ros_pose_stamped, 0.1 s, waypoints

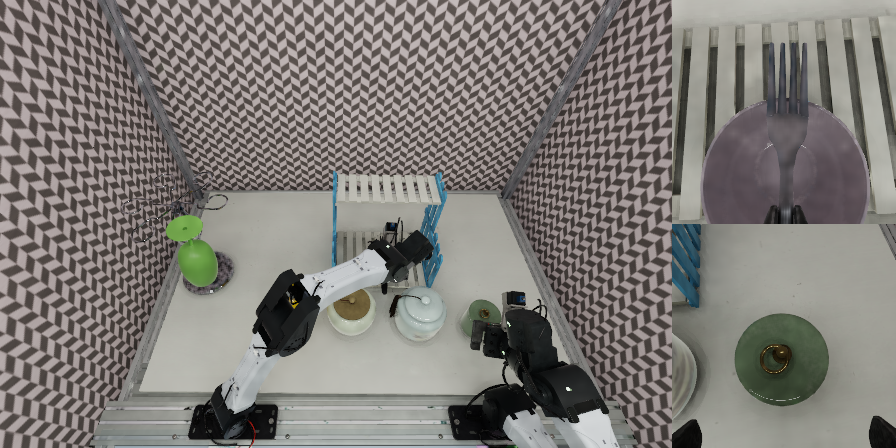R 173 -314 135, 71 -14 -69, -15 -99 5, 94. L 371 -72 102, 60 -2 -80, -6 -100 -2, 10. Camera -130 65 882, 64 0 -77, 0 -100 0
right_pose: {position: {x: 0.1732, y: -0.3139, z: 0.1355}, orientation: {x: 0.919, y: -0.058, z: 0.388, w: 0.051}}
right_gripper: {position: 0.0937}
left_pose: {position: {x: 0.3712, y: -0.0722, z: 0.1021}, orientation: {x: -0.948, y: 0.033, z: -0.316, w: 0.001}}
left_gripper: {position: 0.0096}

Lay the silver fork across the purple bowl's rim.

right_pose: {position: {x: 0.1737, y: -0.3138, z: 0.1357}, orientation: {x: 0.918, y: -0.056, z: 0.389, w: 0.050}}
right_gripper: {position: 0.0944}
left_pose: {position: {x: 0.3861, y: -0.0755, z: 0.0926}, orientation: {x: -0.946, y: 0.038, z: -0.323, w: -0.009}}
left_gripper: {position: 0.0035}
